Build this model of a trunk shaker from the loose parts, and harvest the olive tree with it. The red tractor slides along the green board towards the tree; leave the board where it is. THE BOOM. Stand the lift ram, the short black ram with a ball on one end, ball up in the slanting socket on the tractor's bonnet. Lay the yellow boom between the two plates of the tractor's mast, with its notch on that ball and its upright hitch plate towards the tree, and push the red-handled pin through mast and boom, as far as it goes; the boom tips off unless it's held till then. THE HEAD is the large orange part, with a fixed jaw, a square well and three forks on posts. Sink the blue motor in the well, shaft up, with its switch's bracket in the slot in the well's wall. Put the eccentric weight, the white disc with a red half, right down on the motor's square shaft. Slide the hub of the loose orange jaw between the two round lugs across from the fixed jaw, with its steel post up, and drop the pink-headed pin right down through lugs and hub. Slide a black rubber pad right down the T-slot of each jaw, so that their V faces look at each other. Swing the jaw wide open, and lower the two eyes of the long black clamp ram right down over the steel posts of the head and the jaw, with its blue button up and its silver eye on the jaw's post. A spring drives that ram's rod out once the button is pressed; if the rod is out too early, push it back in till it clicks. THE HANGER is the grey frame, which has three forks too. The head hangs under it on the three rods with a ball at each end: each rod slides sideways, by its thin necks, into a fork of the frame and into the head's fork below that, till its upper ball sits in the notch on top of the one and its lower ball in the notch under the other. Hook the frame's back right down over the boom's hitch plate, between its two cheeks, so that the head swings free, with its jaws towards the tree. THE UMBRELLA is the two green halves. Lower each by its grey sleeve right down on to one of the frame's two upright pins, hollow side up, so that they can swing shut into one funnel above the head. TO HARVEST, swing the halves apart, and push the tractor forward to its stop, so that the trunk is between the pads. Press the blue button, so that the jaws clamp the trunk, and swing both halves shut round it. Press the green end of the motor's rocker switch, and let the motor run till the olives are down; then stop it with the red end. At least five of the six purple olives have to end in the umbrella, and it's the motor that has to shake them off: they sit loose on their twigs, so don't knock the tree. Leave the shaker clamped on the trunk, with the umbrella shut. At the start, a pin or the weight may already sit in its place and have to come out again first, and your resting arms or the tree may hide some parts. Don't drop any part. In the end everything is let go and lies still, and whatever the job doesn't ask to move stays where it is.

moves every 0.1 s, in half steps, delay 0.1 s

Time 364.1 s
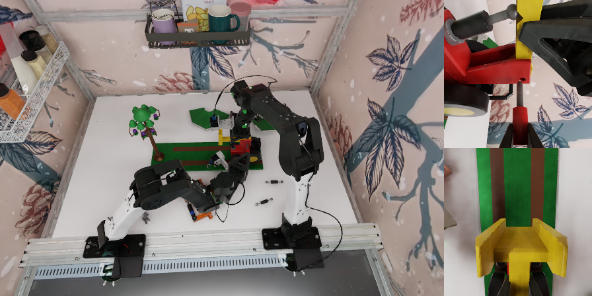C557 R509696389472596500498500600016 L525694371549499587498400500013

L510492492498512504490
L513492487498512504490
L511490486498510504490
L511492486498508504490
L509492486498508504490
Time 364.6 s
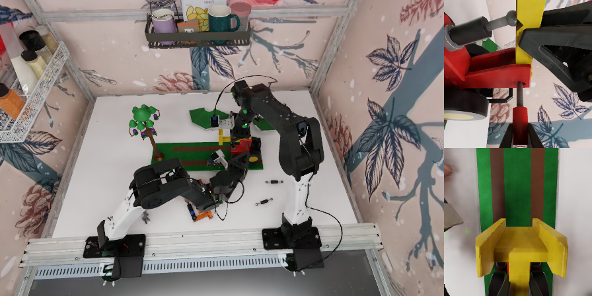C557 R509696389472596500498500600016 L525693372550499586498400500013

L509492488498508504490
L507498488498506504490
L504508490498504504490
L500514492
L500512494
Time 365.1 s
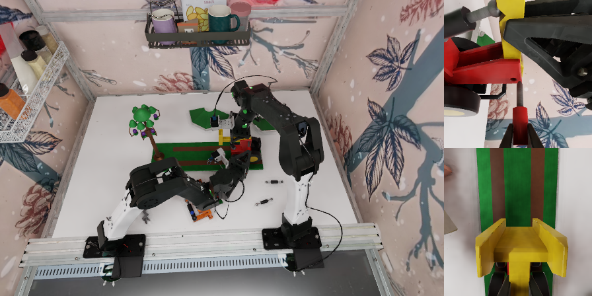C557 R509696389472596500498500600016 L526691371553500585499400501013

L500508498
hold
hold
hold
L498502502
L498504502
L498504502
L498504500
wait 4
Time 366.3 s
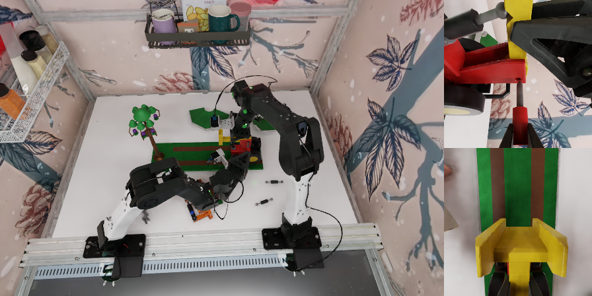C557 R509696389472596500498500600016 L525692371553501585500400501013

L500504500
L500504500
L500506500
L500504500
L500506500
L500506500
L500504500
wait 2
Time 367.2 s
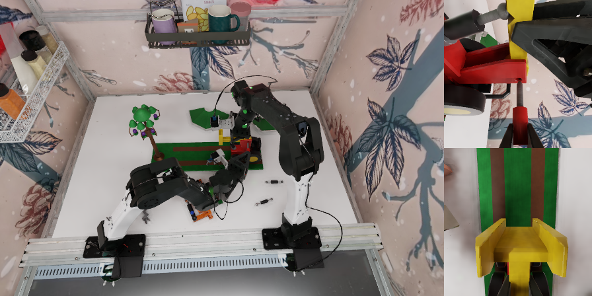C557 R509696389472596500498500600016 L525692371553501585500400501013

hold
L500500502
L500500504
L502502506
L502502506498498500490
L500500508
L500498510
L499498512
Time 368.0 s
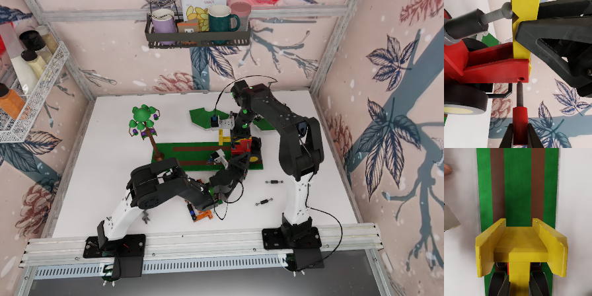C557 R510696389472596500498500600016 L525693371553501585499400502013

L501498514
L501498516500496500490
L501496518
L503494520
L503490520502496498490
L503490520
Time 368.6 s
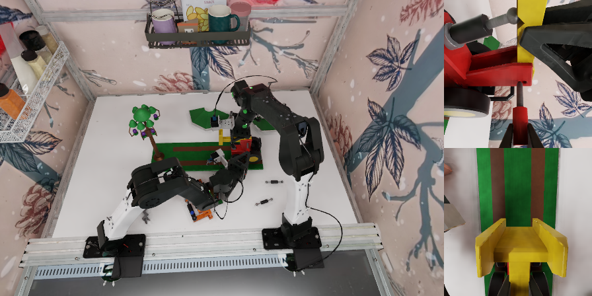C557 R510696389472596500498500600016 L525694372553501585500400502013

L503492522
L501492520502494498490
L499490520502494498490
L497490520502494498490
R496500500 L495488520502494498490
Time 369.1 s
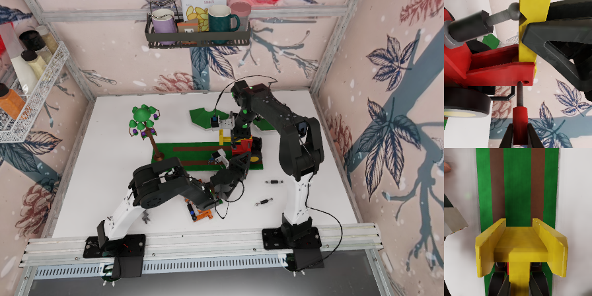C557 R510696389473596500498500600016 L526694372554501584499400502013

L497488520502494498490
L495488520502494498490
L495488518502494498490
L493490518500494498490
L493488518500494498490
L493490518500494500490
L491490518500494498490
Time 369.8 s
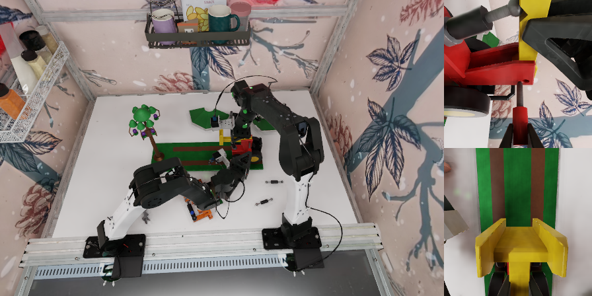C557 R510696389473596500498500600016 L527694372554501584499400502013

L491490518500494498490
L491488518502494498490
L491490512500494498490
L492488504
L492490498
L492490492500496498490
L493490486
L491490480
L491490474500498500490
L491490470
L494488466
L500480460
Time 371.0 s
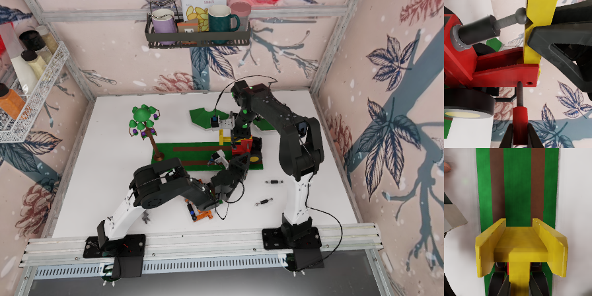C557 R510696389473596500498500600016 L525696372551503586501400502013

L502476462502504496490
L499474470502504496490
L499472484502504494490
L498470490502504494490
L498468494502504494490
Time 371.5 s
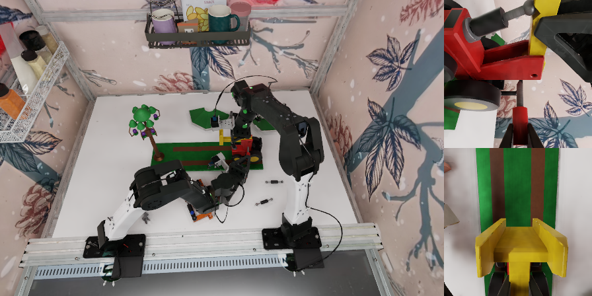C557 R510696389473596500498500600016 L526697370552503585502400503013

L500468494502506494490
L500468500502506496490
L500468502502506496490
L504468496502506496490
L506468490502506496490
L509468486502506496490
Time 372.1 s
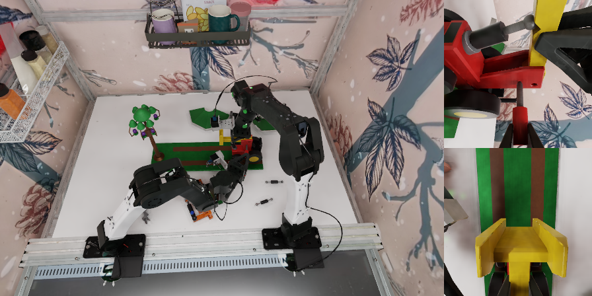C557 R510696389473596500498500600016 L525697372552503586502400503013

L509468484502506496490
L509468486502506494490
L507470486502506496490
L504482490
L502496492
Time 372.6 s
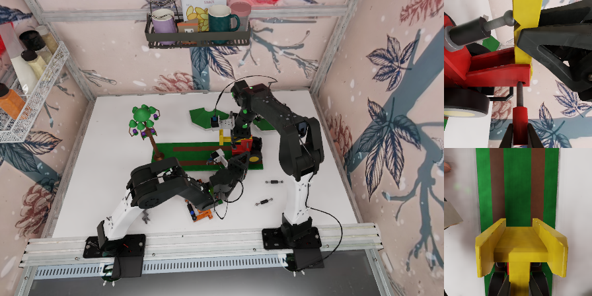C557 R510696389473596500498500600016 L525692372553501585499400501013

L500508494
L500512494
L500510494
L500508496
L500506498
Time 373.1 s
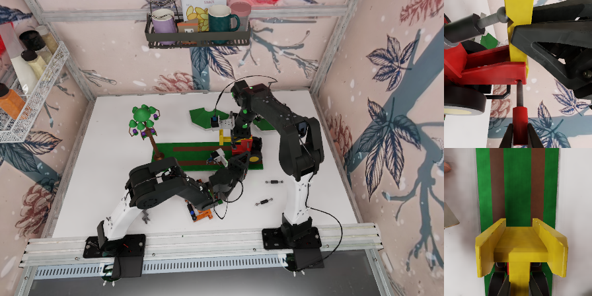C557 R510696389473596500498500600016 L525692371554501584500400502013

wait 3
L502502502
L504502502
L506502504
L508502506500500498490
L508502506
L508500506
L508502504
L508502506
L508500506
L506502506
L506504504
L502510502
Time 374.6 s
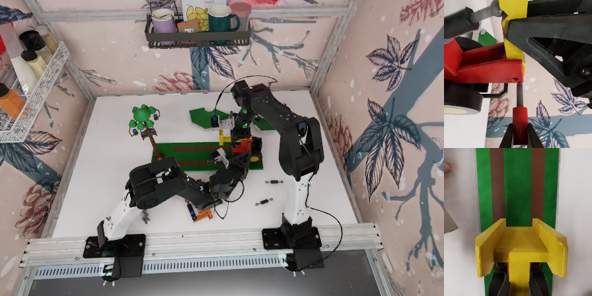C557 R510696389473596500498500600016 L526691371554500584499400501013

L500508502
L500504502
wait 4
L500500502
L500500504
L500498504500498500490
L500498504
